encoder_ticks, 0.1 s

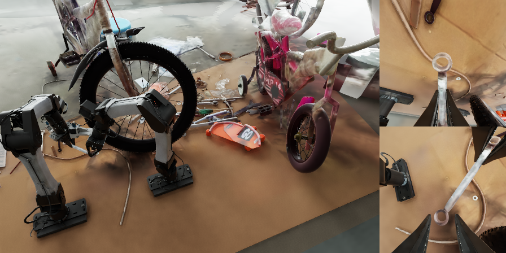R joints 46 87 61 -44 -24 -17, 183 56 122, -6 52 -85, 91 -31 -26, 45. L joints -12 104 78 -72 8 -49, 291 146 88, -14 -12 -98, 61 -79 1, 14. Camera -598 -82 989, 64 -26 -73, -37 -93 0
2569,3034,2743,1550,1779,1850,45,1916,3228,2941,1234,2144,1489,14

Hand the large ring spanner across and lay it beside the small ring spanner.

2567,3038,2745,1549,1779,1849,46,1914,3223,2942,1237,2141,1486,0
